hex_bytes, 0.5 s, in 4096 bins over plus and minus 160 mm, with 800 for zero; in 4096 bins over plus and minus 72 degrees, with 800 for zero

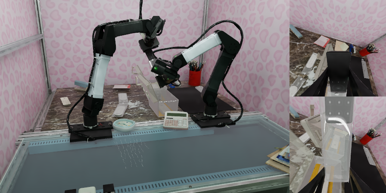R 107 359 1318, -13 43 89, 90 -33 29, 54. L 16 196 1430, -9 52 85, 90 -32 29, 45. Camera 520, 0 32 95, 100 0 0

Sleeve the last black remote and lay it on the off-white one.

7F68078088038037FEDB06457DE7D880D7F5839FFF
